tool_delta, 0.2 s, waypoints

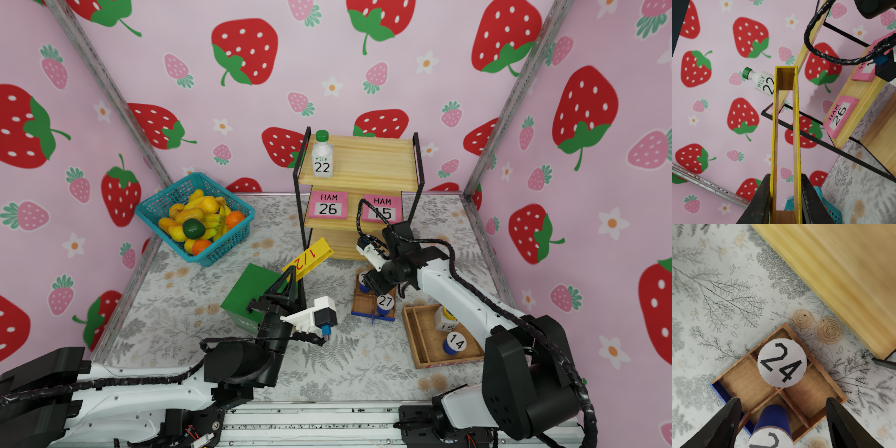R 106 691 377, -30 88 35, 75 0 66, 60. L -85 494 278, 24 -18 95, 43 90 6, 17. Camera 791, 0 77 63, 100 0 0

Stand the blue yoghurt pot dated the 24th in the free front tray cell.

R506498503500501500501 L500500500500500500483
